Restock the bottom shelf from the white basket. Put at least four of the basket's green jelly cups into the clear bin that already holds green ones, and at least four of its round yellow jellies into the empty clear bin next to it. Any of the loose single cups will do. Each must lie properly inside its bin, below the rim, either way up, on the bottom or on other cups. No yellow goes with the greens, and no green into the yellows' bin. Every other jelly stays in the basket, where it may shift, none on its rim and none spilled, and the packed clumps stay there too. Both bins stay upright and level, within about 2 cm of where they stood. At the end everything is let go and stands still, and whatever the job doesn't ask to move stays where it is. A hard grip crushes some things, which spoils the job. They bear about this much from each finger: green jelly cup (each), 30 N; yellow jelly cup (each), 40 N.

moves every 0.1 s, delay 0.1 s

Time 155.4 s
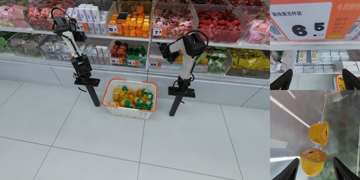C551 R597683491569552551551416516068 L392629489515555582598499483094

R469468510504489485500
R466463515508488486500
R476469512507492489500
R479468507509491491500
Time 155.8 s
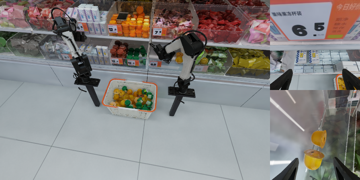C551 R586680492566544560537411525068 L392629489515555582598499483094

R479464503511490493500
R477463501510488493500
R480464499509488493500
R486465499506489493500
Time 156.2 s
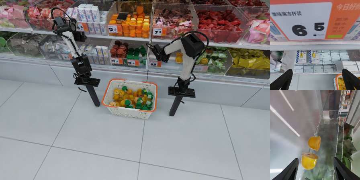C551 R578675493560538570529408525068 L392629489515555582598499483094

R489467498504489492500
R489464496500488492500
R488463494497487493500
R491470488495490496500
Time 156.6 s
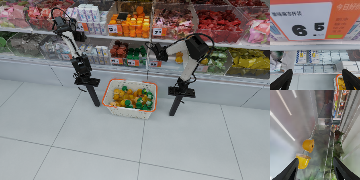C551 R575668492553534578520406528068 L392629489515555582598499483094

R493478483493492499500
R493483478492493500500
R494485475493495503500
R494484471494495505500
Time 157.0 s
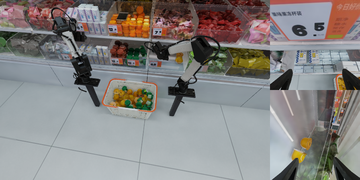C551 R573664487549537579513407535068 L392629489515555582598499483094

R494484469495496506500
R490482466494493505500
R487480464493491504500
R481480464491488503500
